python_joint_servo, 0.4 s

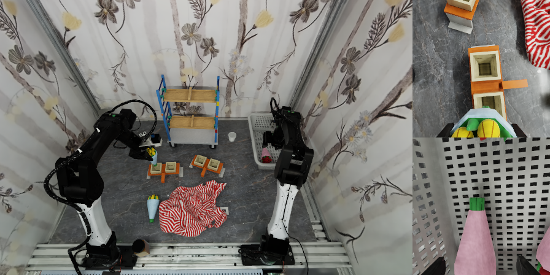R joints -15 134 125 -75 -7 -7, 473 -401 83, 12 9 -99, -12 -99 -11, 59. L joints -5 113 104 -77 32 85, 378 182 162, -1 -51 -86, -100 4 -1, 50. Camera -123 -67 891, 63 0 -77, -1 -100 0
right.servo_j([-0.254, 2.347, 2.177, -1.306, -0.118, -0.117])
right.gripper.move(0.059)
left.servo_j([-0.093, 1.976, 1.816, -1.352, 0.561, 1.478])
left.gripper.move(0.050)

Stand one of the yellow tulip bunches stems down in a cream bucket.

right.servo_j([-0.249, 2.317, 2.165, -1.301, -0.112, -0.113])
right.gripper.move(0.060)
left.servo_j([-0.098, 1.970, 1.813, -1.373, 0.564, 1.474])
left.gripper.move(0.038)
